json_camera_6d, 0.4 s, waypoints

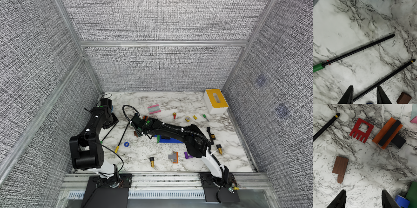R -96 177 906, -19 18 96, 89 -39 25, 47. L -314 143 889, -16 44 89, 76 -52 39, 30. Camera 897, -1 -64 -77
{"right": {"position": [-0.096, 0.177, 0.906], "rotation": [-0.417, -0.905, 0.088, 0.888, -0.385, 0.250], "gripper": 0.047}, "left": {"position": [-0.314, 0.143, 0.889], "rotation": [-0.634, -0.733, 0.247, 0.757, -0.522, 0.394], "gripper": 0.030}}

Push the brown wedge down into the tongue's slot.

{"right": {"position": [-0.147, 0.228, 0.908], "rotation": [-0.141, -0.983, -0.120, 0.976, -0.158, 0.150], "gripper": 0.046}, "left": {"position": [-0.318, 0.156, 0.872], "rotation": [-0.633, -0.719, 0.289, 0.761, -0.507, 0.405], "gripper": 0.030}}
